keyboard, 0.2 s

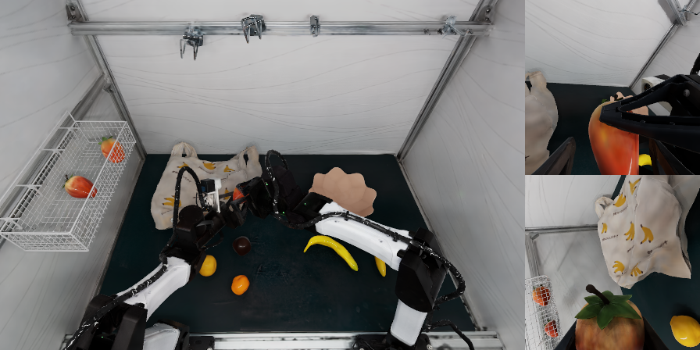R -51 652 488, -67 48 56, 37 88 -31, 49. L -61 659 478, 62 4 78, 71 -46 -54, 68. Camera 902, 0 76 65, 100 -1 0

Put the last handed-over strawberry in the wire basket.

R> r1 x7 L> d1 w1
